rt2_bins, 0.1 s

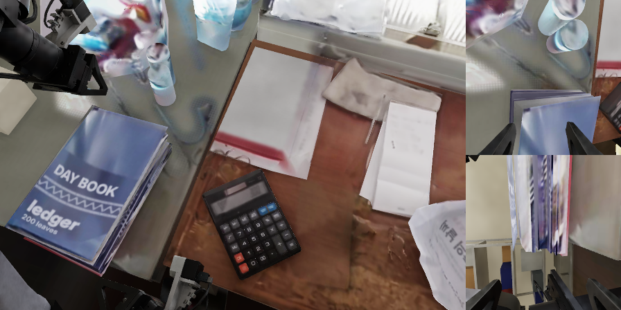R 109 169 53, 33 92 -22, -1 -23 -97, 92. L 390 345 152, 27 -25 -93, 3 -96 27, 54. Camera 112 -23 697, 40 15 -90, 34 -94 0

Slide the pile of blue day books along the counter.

0 128 128 128 128 128 128 0 135 120 115 135 131 122 106
